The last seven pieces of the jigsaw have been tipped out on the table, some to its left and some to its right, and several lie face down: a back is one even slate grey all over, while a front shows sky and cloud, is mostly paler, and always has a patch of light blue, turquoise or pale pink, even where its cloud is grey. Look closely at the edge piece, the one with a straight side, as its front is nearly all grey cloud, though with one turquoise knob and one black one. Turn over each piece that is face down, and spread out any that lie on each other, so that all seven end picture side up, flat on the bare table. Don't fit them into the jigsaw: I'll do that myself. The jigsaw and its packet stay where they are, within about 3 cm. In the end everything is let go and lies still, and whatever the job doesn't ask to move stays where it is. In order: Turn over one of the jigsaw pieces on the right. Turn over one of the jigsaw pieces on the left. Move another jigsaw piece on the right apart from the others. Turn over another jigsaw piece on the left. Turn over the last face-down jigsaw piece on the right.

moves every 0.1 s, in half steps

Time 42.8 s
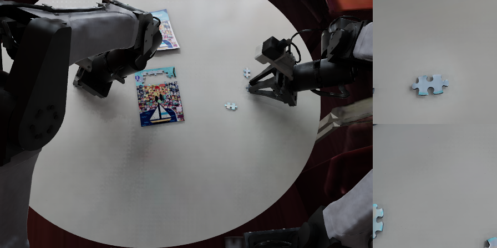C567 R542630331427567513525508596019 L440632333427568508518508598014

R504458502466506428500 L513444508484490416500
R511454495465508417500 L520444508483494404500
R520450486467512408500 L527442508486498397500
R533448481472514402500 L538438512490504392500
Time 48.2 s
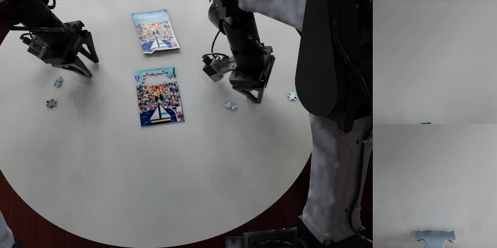C567 R549632326544585472542508590046 L448635342543589489525500597043

R503504498 L507492483491498491500
R503506498 L506494488495498493500
R503506500 L504494495498498494500
R502506499 L503496498
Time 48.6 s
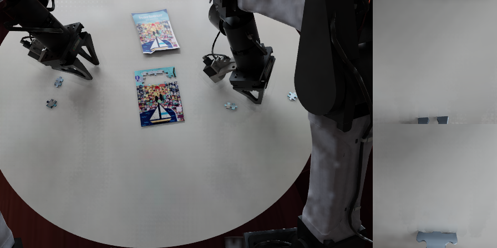C567 R549632326544585471542509590046 L449634340546588486524502597043

L502496499
hold
hold
R496502505504500502461 L496496505503500500465
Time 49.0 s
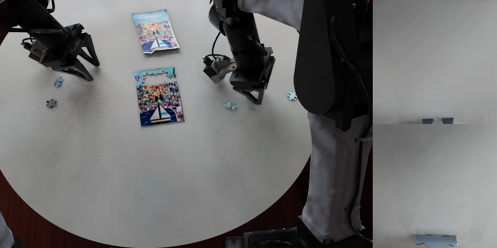C567 R549633326544585470542509590038 L449634339547587486524503597034

R493502507507498503461 L493496505503498500465
R478504513510494503479 L479496508504494502483
R467504519515490504500 L464496508504490502500
R453502524519488506500 L449494511504488502500
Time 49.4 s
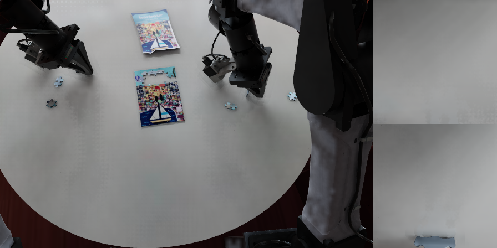C567 R548633326544585472542508591006 L446635339548587487521504598006

R442500526520484508500 L442492514506486501500
R440494523520484508500 L446490514507488503500
R445488522520486508500 L455486512507490503500
R456472521523490508500 L470472514510494503500
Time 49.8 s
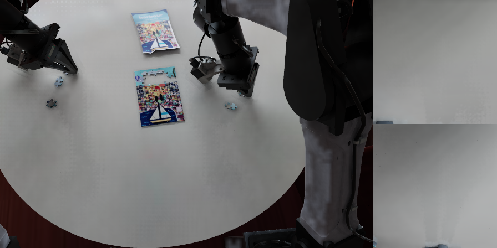C567 R542634327545586477535506593006 L437635340549587490513504599006

R463458524525492511500 L480460514512496504500
R466444531536504516500 L484444519524508510500
R468434535545516522500 L485430523535520515500
R478432528551530527500 L486430518545538522500
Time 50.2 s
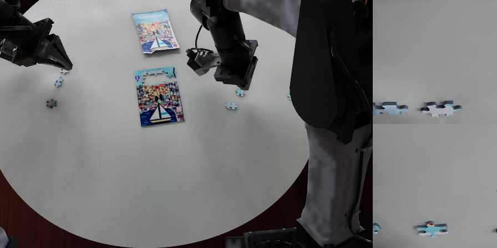C567 R539628330541590486538497593006 L436630340548588495516497599006

R488440518551542530500 L485442510550550529500
R502434506554556535500 L486444498557564538500
R513426505559566542500 L487436495563574544500
R520412501565572547500 L491418491570582551500
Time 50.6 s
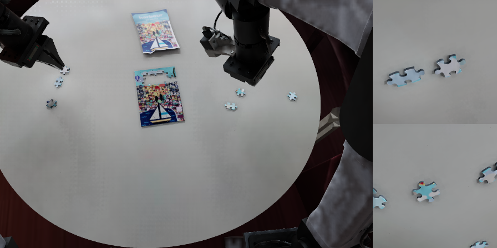C567 R542619327526597496562487577006 L435622335538593501542482589006

R517402503570572551500 L491404494577588556500
R513404501571570552500 L486406488576588559500
R512412499571570555500 L482412488576586562500
R511422492567564553500 L478422483571584565500
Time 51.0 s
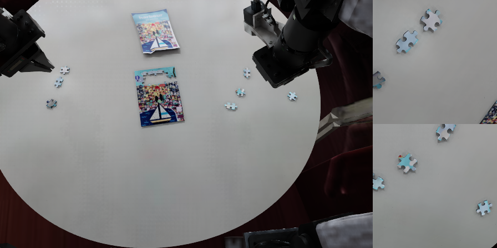C567 R549606321508598517588485545006 L436610326522596516577472557006

R513426491566560551500 L477428482567580567500
R508434494560548543500 L480434482565574567500
R506444498555540537500 L480436482562566564500
R500456510545526529500 L481446491554552555500
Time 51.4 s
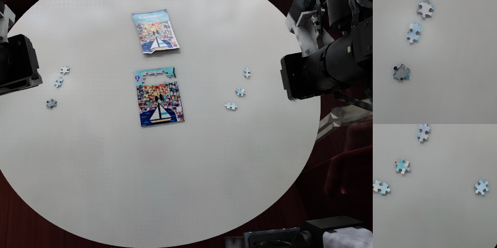C567 R553599313498593536598495519006 L436603314509594532597484520006

R497466517537518521500 L482452498548542547500
R495470528532510514500 L485460513540528535500
R492474530529504509500 L488466521532520528500
R493474532527502508500 L489466533529512521500
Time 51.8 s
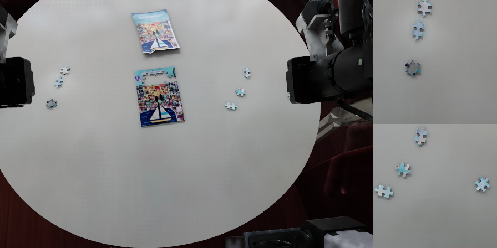C567 R553599312496592540599499513006 L435602309504592540600494504006

R493474532526500506500 L489466537527508518500
R494472529526500506500 L491466539525504514500
R494474529525500504500 L491466539525502514500
R494474529522500504500 L491466539525502511500
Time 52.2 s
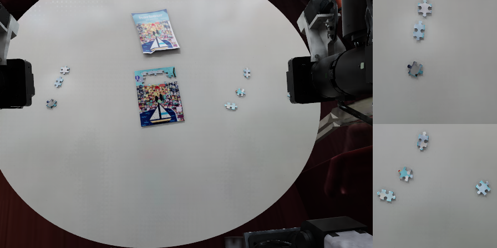C567 R553597313495590544599500512006 L435602309502591541600496502006

R495478528520500503500 L491466539525502511500
R496486522514500502500 L493468535521500509500
R497490517508500501500 L495476528517500507500
R498492511 L498484521512500504500
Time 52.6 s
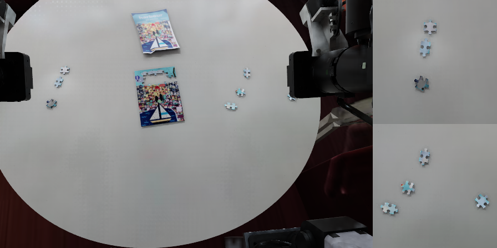C567 R553596316494587549599500512006 L434599313499588548600501501006

R499496506 L498488514508500501500
R500498503 L499494506
L500498503
hold
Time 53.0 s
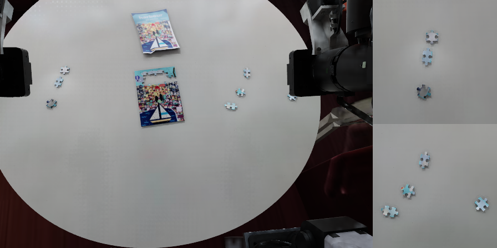C567 R553595316494586550599500512006 L434597314498586550600501501006

hold
hold
R500500500500500500540 L500502497499500498540
R500500500500500500540 L500502497499500498540
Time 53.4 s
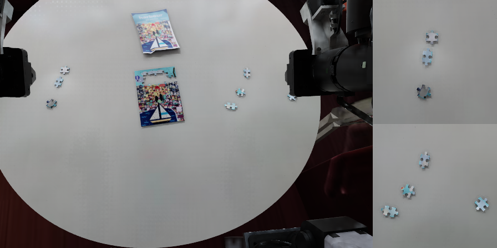C567 R553595316494586550599500512033 L434597314498586551600501501034

R500500500500500500526 L502502499499500498526
R500500500500500500506 L503502498499500498506
hold
hold
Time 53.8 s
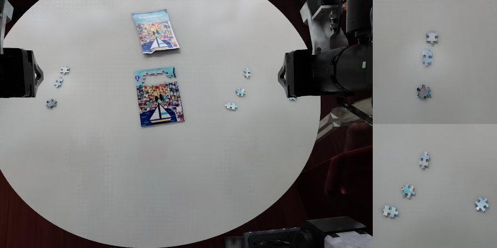C567 R553595316494586550599500512049 L434597314498586551600501501050

hold
hold
hold
hold
